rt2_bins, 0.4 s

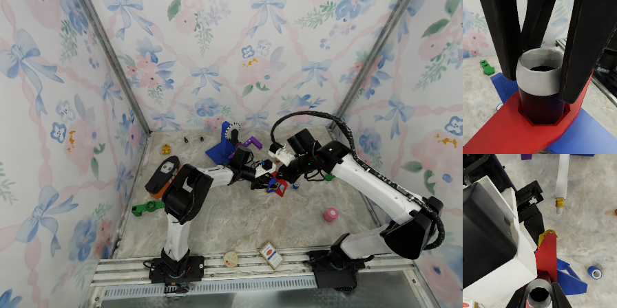R 274 -104 223, 31 33 -89, 69 -73 -3, 21. L 278 -91 149, -25 -93 -27, -97 25 2, 29. Camera -123 113 859, 62 -3 -78, -5 -100 1

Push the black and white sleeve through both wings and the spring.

0 127 129 122 118 132 129 255 128 128 128 128 128 128 255
